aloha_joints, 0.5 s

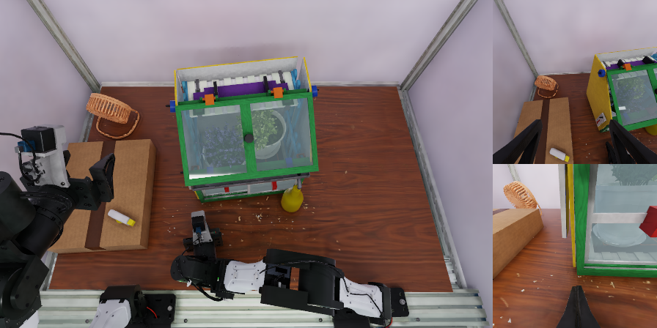R joints 79 132 70 28 66 33, 236 143 43, 96 17 -22, 17 -99 -2, 0. L joints 2 49 84 -57 6 3, 244 290 411, 91 -9 -40, -10 -99 -1, 79. Camera 9 11 875, 42 0 -91, -2 -100 -1
[0.030, 0.863, 1.465, -1.000, 0.110, 0.051, 0.86, 1.382, 2.309, 1.222, 0.496, 1.158, 0.582, 0.00]

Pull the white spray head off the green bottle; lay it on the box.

[0.030, 0.863, 1.465, -1.000, 0.110, 0.051, 0.87, 1.383, 2.310, 1.231, 0.471, 1.170, 0.587, 0.00]
